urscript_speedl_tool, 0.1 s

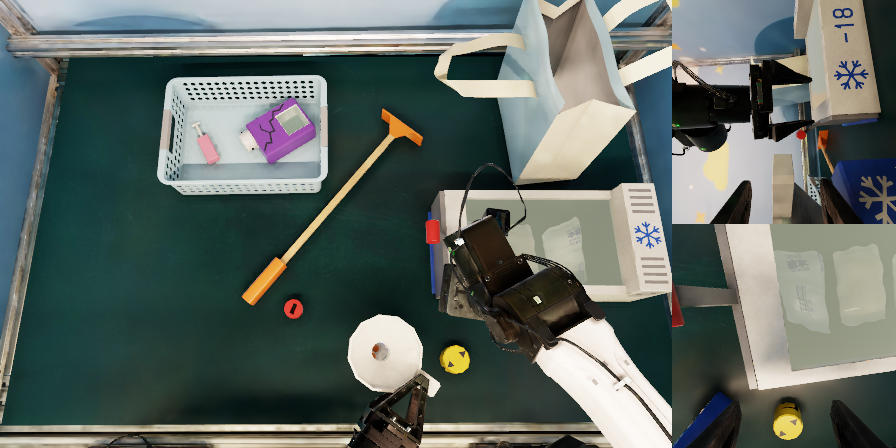R 200 723 116, 6 97 25, 99 -2 -15, 64. L 101 687 -20, 58 1 81, -3 100 1, 48. Camera 853, -1 96 29, 100 1 0

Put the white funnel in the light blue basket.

speedl(in_tool([0.000, 0.000, 0.000, 0.00, 0.00, 0.00]), a=5) # right
rq_move(78) # right
speedl(in_tool([0.000, 0.000, 0.000, 0.00, 0.00, 0.00]), a=5) # left
rq_move(122) # left
